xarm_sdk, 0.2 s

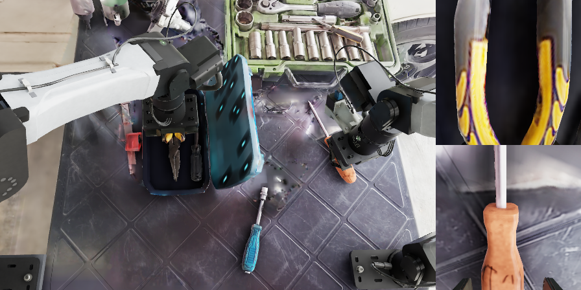R 223 -307 26, -1 0 -100, 34 -94 0, 51. L 281 51 36, -1 0 -100, 8 -100 0, 51. Camera -2 0 704, 35 -6 -94, -2 -100 5
right.set_servo_cartesian([222.7, -307.4, 25.9, -179.9, 0.8, 19.6])
right.set_gripper_position(473)
left.set_servo_cartesian([280.7, 51.4, 35.6, -179.9, 0.3, 4.6])
left.set_gripper_position(474)

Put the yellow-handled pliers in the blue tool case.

right.set_servo_cartesian([219.0, -307.7, 22.5, -179.7, 1.3, 19.4])
right.set_gripper_position(476)
left.set_servo_cartesian([278.7, 53.8, 30.7, -179.3, 0.8, 4.6])
left.set_gripper_position(94)
